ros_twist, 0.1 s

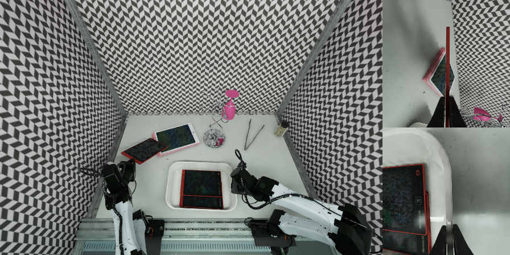R 180 -147 73, 39 17 -90, -5 -98 -20, 8. L 271 370 170, 90 1 -43, 43 -15 89, 5. Camera -108 69 910, 63 1 -78, 0 -100 -1

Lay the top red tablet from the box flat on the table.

right_twist: {linear: {x: 0.000, y: 0.000, z: 0.000}, angular: {x: 0.00, y: 0.00, z: 0.00}}
right_gripper: {position: 0.000}
left_twist: {linear: {x: 0.047, y: 0.130, z: -0.048}, angular: {x: -0.07, y: -0.05, z: 0.43}}
left_gripper: {position: 0.000}
